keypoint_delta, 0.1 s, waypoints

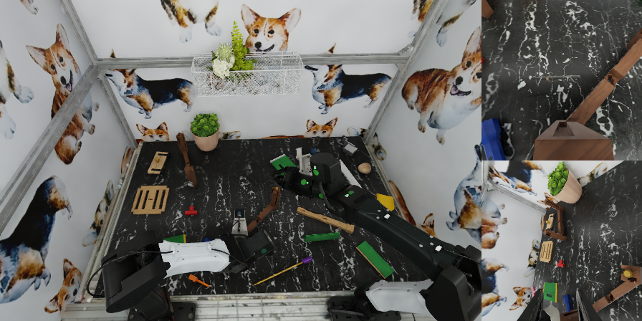R 103 632 465, -68 44 59, 62 77 15, 34. L -16 818 355, -3 71 71, 100 2 2, 26. Camera 891, -1 76 64, 100 1 0

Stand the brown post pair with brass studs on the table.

R499500500499497500505503500 L503515501476499500528501501
